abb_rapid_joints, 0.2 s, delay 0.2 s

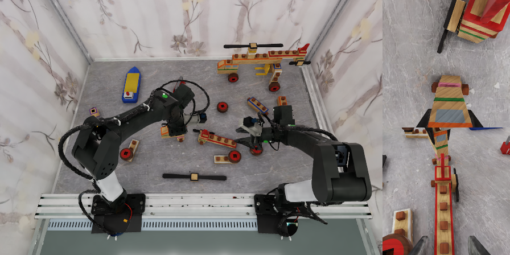R joints 4 82 32 -15 -58 -62, 251 -155 87, 19 85 -48, 98 -21 1, 42. L joints -40 102 75 -53 3 44, 282 73 86, 13 -14 -98, -98 -14 -11, 31. Camera -127 9 879, 47 2 -88, 1 -100 -2
T_ROB_R: MoveAbsJ [3.7,81.8,32.1,-15.3,-58.4,-62.3], vmax, fine, tool0;
T_ROB_R: g_MoveTo 42.3;
T_ROB_L: MoveAbsJ [-40.3,102.1,75.4,-52.6,2.7,43.7], vmax, fine, tool0;
T_ROB_L: g_MoveTo 31.0;

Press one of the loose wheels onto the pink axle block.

T_ROB_R: g_MoveTo 42.4;
T_ROB_L: MoveAbsJ [-36.6,104.2,73.7,-52.5,11.5,47.6], vmax, fine, tool0;
T_ROB_L: g_MoveTo 0.0;
